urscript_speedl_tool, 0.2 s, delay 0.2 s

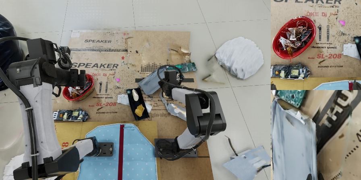R 179 803 393, -2 82 58, 55 49 -68, 6. L -265 512 274, 0 91 41, 100 0 1, 92. Camera 834, -1 92 40, 100 1 0

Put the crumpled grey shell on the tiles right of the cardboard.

speedl(in_tool([0.003, -0.012, -0.037, 0.30, -0.04, 0.12]), a=5) # right
rq_move(255) # right
speedl(in_tool([0.000, 0.000, 0.000, 0.00, 0.00, 0.00]), a=5) # left
rq_move(0) # left
